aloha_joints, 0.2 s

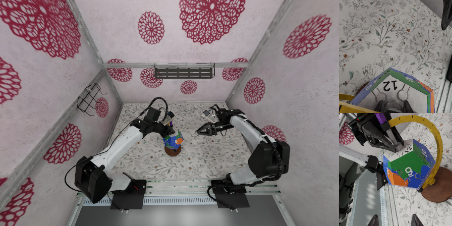R joints 4 94 77 -82 -72 -49, 254 -121 244, -13 94 -31, 66 -15 -73, 36. L joints -30 82 69 -38 35 6, 273 39 223, 18 -74 -65, -79 -50 36, 22. Camera -56 59 799, 64 0 -77, 0 -100 0
[-0.515, 1.438, 1.204, -0.664, 0.603, 0.112, 0.24, 0.075, 1.637, 1.338, -1.428, -1.264, -0.850, 0.38]

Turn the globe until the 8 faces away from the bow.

[-0.515, 1.443, 1.207, -0.660, 0.614, 0.119, 0.00, 0.075, 1.637, 1.338, -1.428, -1.264, -0.850, 0.38]
